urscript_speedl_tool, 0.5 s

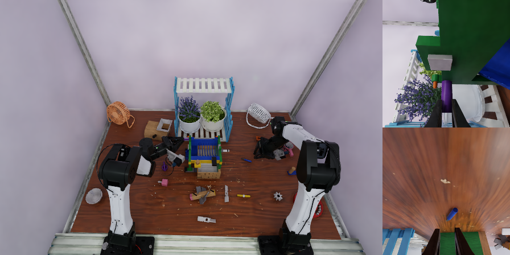R 324 834 503, -40 91 5, -10 1 -99, 20. L -49 757 544, 85 1 52, 0 100 -2, 13. Camera 882, 0 77 63, 100 0 0

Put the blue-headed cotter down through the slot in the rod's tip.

speedl(in_tool([0.002, 0.015, 0.002, 0.09, 0.02, 0.19]), a=5) # right
rq_move(199) # right
speedl(in_tool([0.000, 0.000, 0.000, 0.00, 0.00, 0.00]), a=5) # left
rq_move(255) # left
